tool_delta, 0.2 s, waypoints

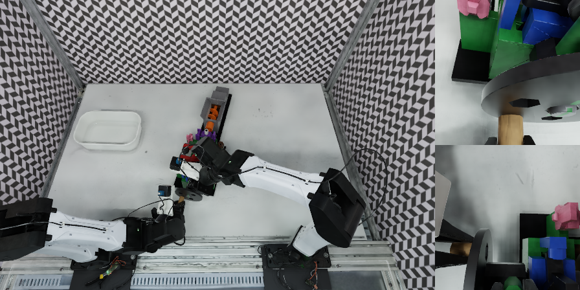R -77 764 324, -58 81 11, 19 0 98, 12. L -118 832 274, 32 55 77, 94 -25 -22, 17. Camera 880, 1 85 52, 100 -1 0

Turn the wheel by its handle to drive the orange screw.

R500500500500499500512 L500500500501501500483
